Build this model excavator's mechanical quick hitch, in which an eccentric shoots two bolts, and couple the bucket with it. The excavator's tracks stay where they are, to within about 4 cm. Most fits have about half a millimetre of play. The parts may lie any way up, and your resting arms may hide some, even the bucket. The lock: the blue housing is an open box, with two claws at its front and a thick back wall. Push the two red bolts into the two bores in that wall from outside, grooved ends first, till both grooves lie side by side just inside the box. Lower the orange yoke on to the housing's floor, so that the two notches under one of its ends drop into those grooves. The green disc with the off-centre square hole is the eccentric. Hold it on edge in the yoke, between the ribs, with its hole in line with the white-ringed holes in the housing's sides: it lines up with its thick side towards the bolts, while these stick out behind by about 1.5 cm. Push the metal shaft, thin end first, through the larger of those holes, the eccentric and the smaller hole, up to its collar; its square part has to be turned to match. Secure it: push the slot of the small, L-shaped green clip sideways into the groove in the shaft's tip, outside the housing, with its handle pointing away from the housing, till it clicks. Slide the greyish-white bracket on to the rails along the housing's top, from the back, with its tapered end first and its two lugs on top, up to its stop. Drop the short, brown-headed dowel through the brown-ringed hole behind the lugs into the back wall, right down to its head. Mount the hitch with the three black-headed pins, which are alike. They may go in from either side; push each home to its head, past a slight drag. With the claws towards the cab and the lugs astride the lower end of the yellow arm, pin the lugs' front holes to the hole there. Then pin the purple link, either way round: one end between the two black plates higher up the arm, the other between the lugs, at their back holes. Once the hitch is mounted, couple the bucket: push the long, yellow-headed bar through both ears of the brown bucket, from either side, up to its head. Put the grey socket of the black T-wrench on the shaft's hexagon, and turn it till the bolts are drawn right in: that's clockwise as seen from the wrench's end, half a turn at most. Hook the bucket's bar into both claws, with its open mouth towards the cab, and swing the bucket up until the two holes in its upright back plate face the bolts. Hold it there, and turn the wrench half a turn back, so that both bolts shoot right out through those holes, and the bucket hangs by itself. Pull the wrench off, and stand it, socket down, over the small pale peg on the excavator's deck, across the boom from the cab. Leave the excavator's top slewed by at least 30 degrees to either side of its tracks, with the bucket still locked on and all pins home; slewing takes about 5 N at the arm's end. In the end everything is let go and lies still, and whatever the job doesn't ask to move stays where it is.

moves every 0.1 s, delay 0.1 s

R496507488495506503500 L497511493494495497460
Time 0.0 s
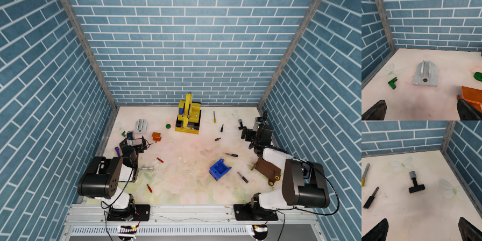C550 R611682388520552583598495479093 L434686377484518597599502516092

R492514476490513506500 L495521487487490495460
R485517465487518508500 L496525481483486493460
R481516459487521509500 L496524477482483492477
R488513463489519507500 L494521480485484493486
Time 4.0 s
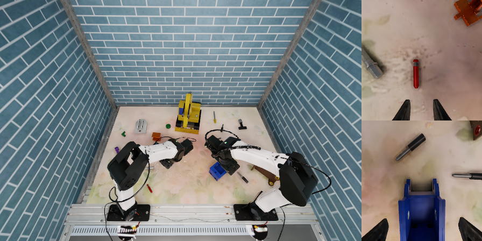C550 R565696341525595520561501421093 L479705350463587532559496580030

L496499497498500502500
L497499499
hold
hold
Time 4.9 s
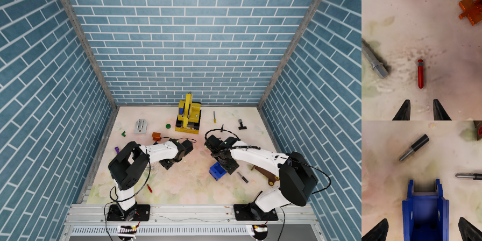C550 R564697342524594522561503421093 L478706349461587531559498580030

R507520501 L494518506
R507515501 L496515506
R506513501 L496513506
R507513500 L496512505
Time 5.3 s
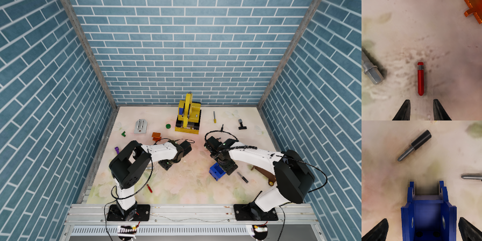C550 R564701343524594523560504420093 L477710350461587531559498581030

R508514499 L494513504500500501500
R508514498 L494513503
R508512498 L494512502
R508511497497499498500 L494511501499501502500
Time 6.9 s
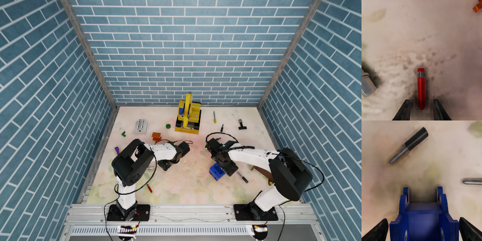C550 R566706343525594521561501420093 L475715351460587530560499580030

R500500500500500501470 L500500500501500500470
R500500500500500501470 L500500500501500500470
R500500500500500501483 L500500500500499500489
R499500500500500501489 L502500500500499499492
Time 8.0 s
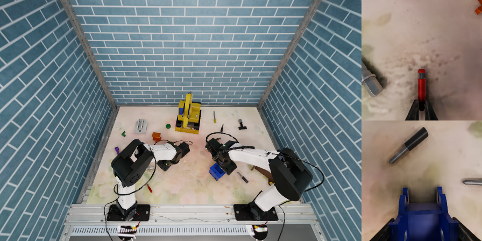C550 R567706343526595520561501421074 L475713350459586531561501579009

R468471503499483500490 L519487468501522498492
R467474506501484501490 L512493474500518500492
R464479505501483501490 L514495477500517499492
R464486503499481500490 L516495477501517498492
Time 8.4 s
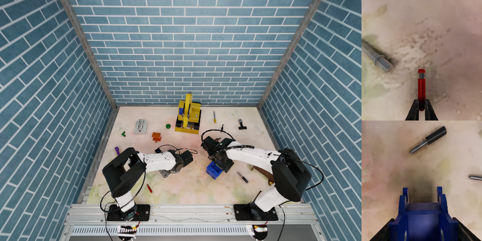C550 R559699344522595524571501430074 L479710340466586538576501566009

R465488503499482499490 L515495477501516498492
R459487505500480500490 L517494475501518498492
R455487506501479501490 L517495474501518498492
R459489505501480501490 L514495476501517498492
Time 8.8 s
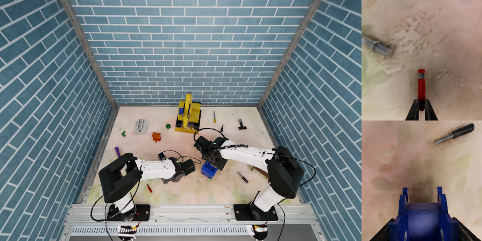C550 R549697345518595527583500444074 L483710332473586543585501552009

R456491505501479502490 L515495475501517498492
R454493506501479502490 L516495474500518497492
R455494506501480503490 L515495476500517497492
R451497506501480503490 L515496475500517497492
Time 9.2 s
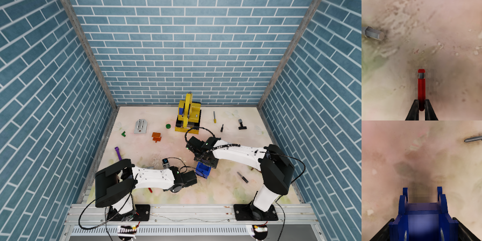C550 R538697347514595530592499461074 L487710324481586547594501535009

R449499506501479504490 L516496473500518498492
R452499506501481504490 L515497475500517498492
R452500505501481504490 L515496475500516498492
R455500504502482504490 L513496478500514497492
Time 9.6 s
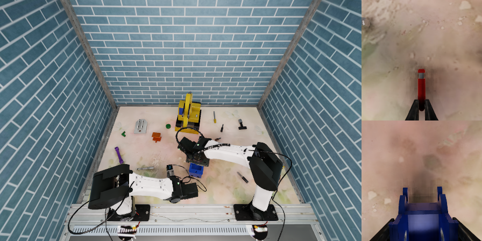C550 R526699348508595531598499479074 L490710316489586549598501518009

R456500504502483504490 L513496478500514497492
R464499503502487504490 L509496484500510497492
R469500503501490504490 L508496489500508498492
R473500503501492505490 L506496491499506498492
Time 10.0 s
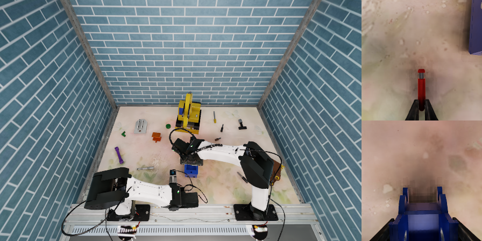C550 R518702349504595531600498492074 L493710310496586550600501506009

R474501502501493505490 L506496492499506498492
R475501501502494505490 L506496492499506498492
R477498500502495505490 L505496493499505497492
R479498500502496505490 L505496494499504497492
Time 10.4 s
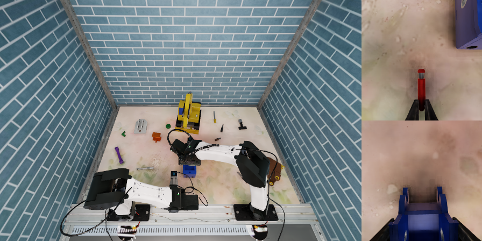C550 R515705350502595531600499497074 L494710309497586550600502503009

R482499501501497504490 L504496496499503497492
R484501500501498504490 L504497496499502498492
R485501500501498504490 L504497496499502498492
R486500499501499503490 L504497496499502498492
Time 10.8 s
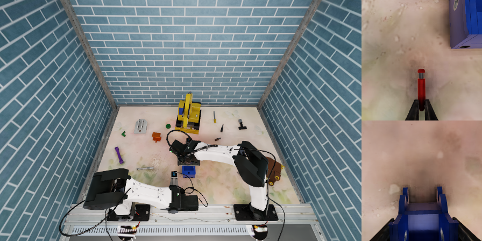C550 R514706350501595532600499499074 L494710308498586551600501501009

R488501498 L503497497499502498492
R489501498 L503497498
R489501498 L501499499
R489501498
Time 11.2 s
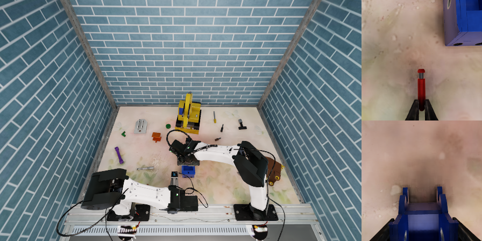C550 R513706350501595532600500499074 L495709307501587550600499500009

R489501497
R490501497
R490501498
R492501498
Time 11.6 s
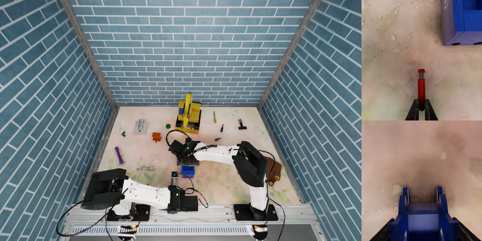C550 R512706350500595532600500499074 L495709307501587550600499500009

R495501499
R497501499
hold
hold
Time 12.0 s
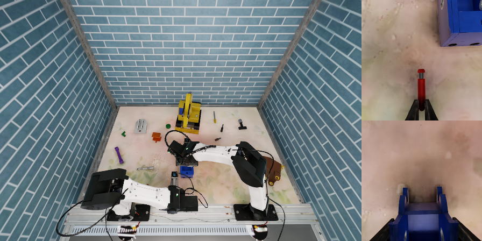C550 R511706350500595533600500500074 L495709307501587550600499500009

R499501499499500501519
R499501499499500501519
R500500500499500500515
R503497501
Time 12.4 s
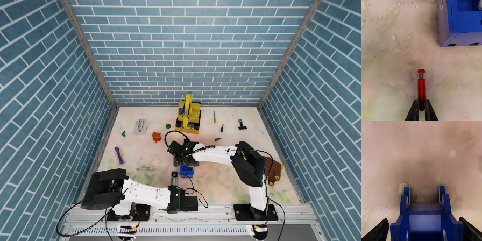C550 R510707349498595532600502500091 L495709307501587550600499500009

R503496501
R503496502
R505488501500500499500
R508480499500500497500
R505468500501498498500 L499500500
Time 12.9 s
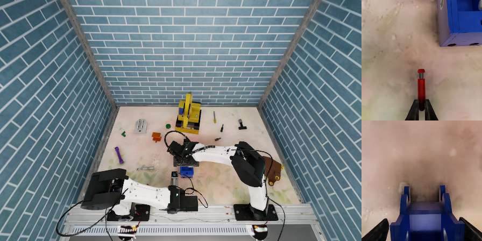C550 R510707349499595531600501501092 L495709307501587550600499500009

R503459502502496500500 L498500500500500501492
R501452505505490504500 L502493501500500499492
R500449507508485506500 L506486502501499497492
R502453507510480507500 L521486503501499492492
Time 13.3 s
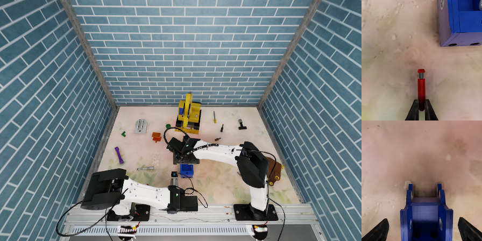C550 R509698349496595532600502504092 L495709307501587550600499500009

R503461505510477507500 L536487505501499486492
R505476504508481505500 L535491506501499487492
R505479506508480505460 L540500507501499486492
R504479506509479506460 L544508508501499486492
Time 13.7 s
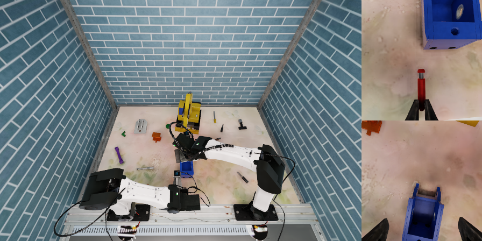C550 R510687350484591538597507523083 L502706308510586550599489499009

R504480505508481506460 L540510508501499487492
R503477507510479508460 L537508510500499488492
R502478508511477510460 L534507511500499488492
R505483509513474510476 L527507513500499491492
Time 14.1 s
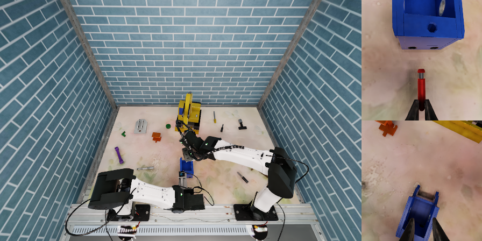C550 R512683350473588539591510539016 L510710309518585550598480499009

R504485510514473511494 L521506515500499494492
R500489512516471512500 L514503514500499496492
R497492512516471513500 L510502512
R496497513517470513500 L508501508
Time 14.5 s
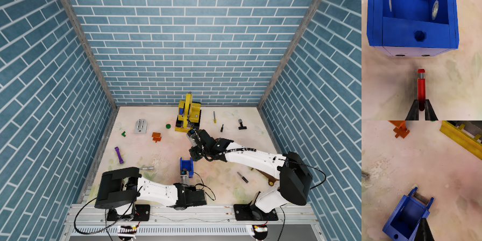C550 R517684353459582539580512558000 L514712312521584550597476500009

R494499514518470514500 L507501506
R491503515519470514500 L506502505
R489505515520470514500 L505502504
R487514515518471513500 L505502504
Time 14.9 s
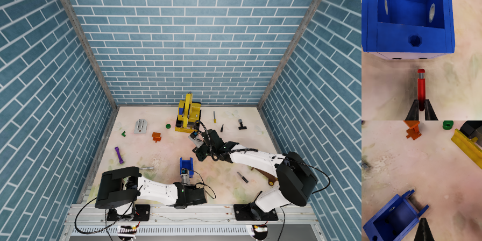C550 R519689357443574535563512576000 L515712313522584550597475500009

R488524514516472511500 L504502504
R488529512515474510500 L504501504
R487526510514476510500 L505499502
R488514507512481509500 L505498501
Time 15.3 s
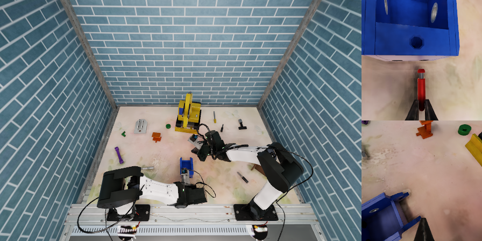C550 R518701361432568527545509589000 L515713314521584550597476501009

R488508506511484508500 L503498500
R490505505510486508500
R491507505509488507500
R493506506507490506500
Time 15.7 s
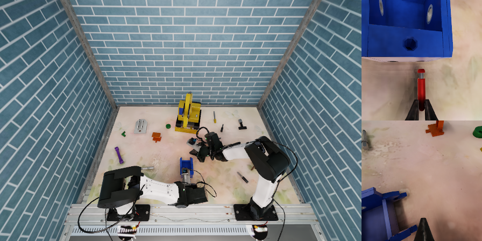C550 R516708362426564522533506594000 L516712314522584550597474501009

R493502505507491506500
R493498504507493506500
R495498503506494505500
R496500502505494504500
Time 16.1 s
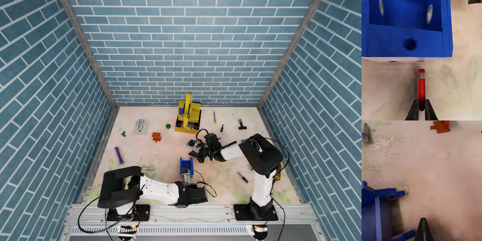C550 R515712363424562519528505596000 L516712314522584550597474501009

R496500498504495503500
R496500496503496503500
R496497497503496503500
R498497498503497503500
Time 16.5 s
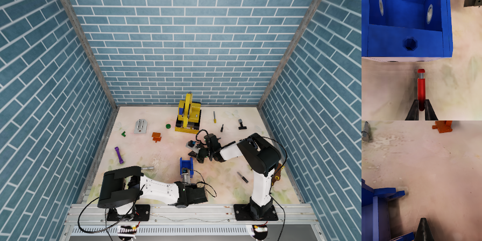C550 R514713363423561519526503596000 L516712314522584550597474501009

R499498497502497503500
R499499497502497503500
R500499497501497502500
R500500496501497502500
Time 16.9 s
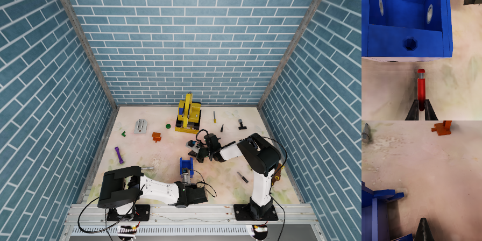C550 R514712363423561519526503597000 L516712314522584550597474501009

R500500496501497502500
R500501496
R500500498
hold
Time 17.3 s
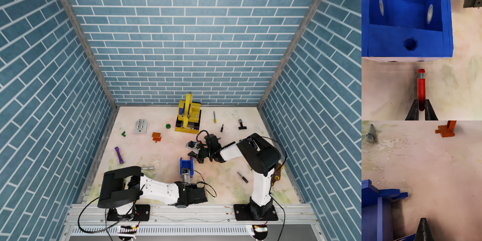C550 R513712362421559517523502597000 L516712314522584550597474501009

hold
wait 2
R501500500 L500500503
R502500498 L501500505
R502500498500501499500 L501500508
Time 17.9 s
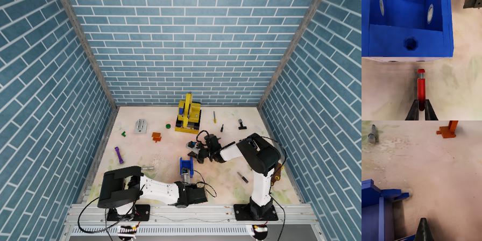C550 R513712361421559517522502597000 L516712314522584550597475501009

R502500497 L501500509
R501498499 L502500510
R501498500 L503500510
R502498501 L503500508
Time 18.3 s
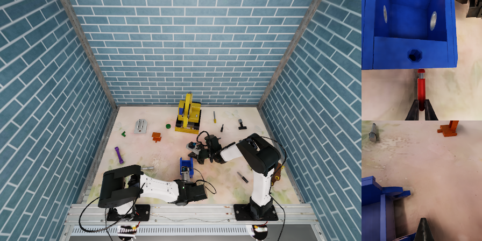C550 R514713361421559517522502597000 L515712316521584550597475501009

R502498500 L503500507
R502498501 L502500506
R501498500 L502500505
R501498501 L502500504
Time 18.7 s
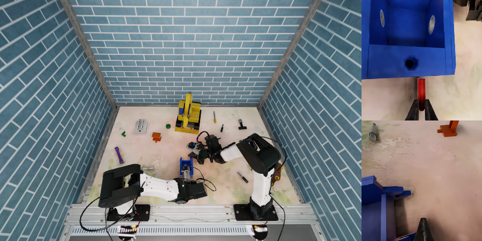C550 R514713361421559517523502597000 L515712317521584550597475501009

R501498501 L502500503
R501498502 L502500503
R500498501 L502500503
R499499501 L502500502
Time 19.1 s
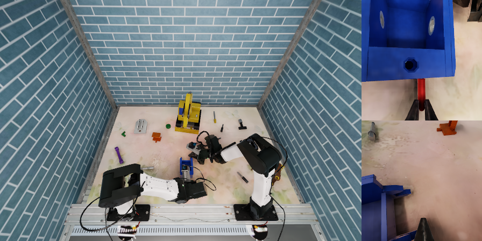C550 R514713361422560517523502597000 L515712318521584550597475501009

R499499501 L501500502
hold
hold
hold
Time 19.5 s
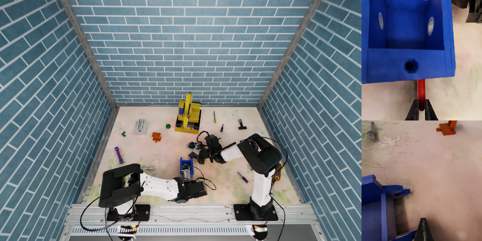C550 R514713361422560518524502597000 L516712318522584550597474500009

hold
L500500505
L501499509
L501499512
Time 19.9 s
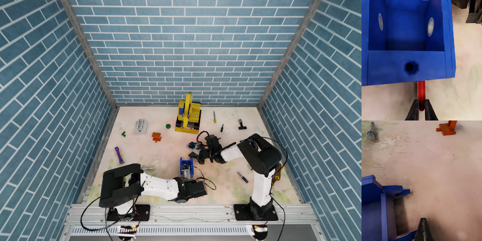C550 R514713361422560518524502597000 L516712318522584550597474500009

L502499512
L503499510
L504498506
L504498505499501499492
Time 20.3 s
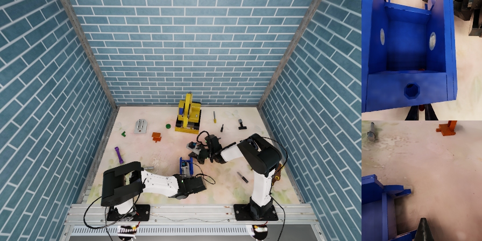C550 R514712361422560518524502597000 L515713323521583551597475502009

L504498505
L504498505
L504498504
L504498502
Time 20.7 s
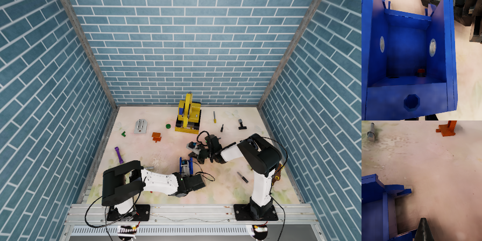C550 R514712361422559518524501597000 L515713325521583551597474502009

L504499501
L504499500
L505499499
L504499499
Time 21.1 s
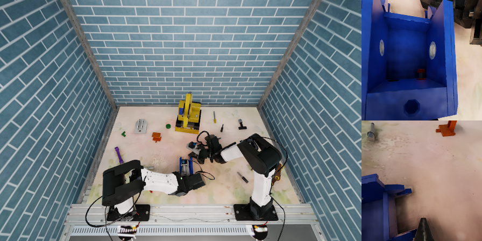C550 R514712361422559518524501597000 L515713326521583551597475501009

L504499499
L504498498
L504498498
L504498499
L502499499
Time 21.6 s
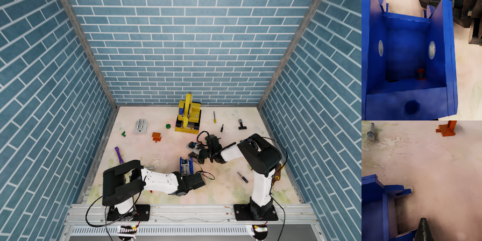C550 R514712361422559518524501597000 L515713326522583551597474501009

hold
hold
hold
L500499500501499500514
L500499500501499500511
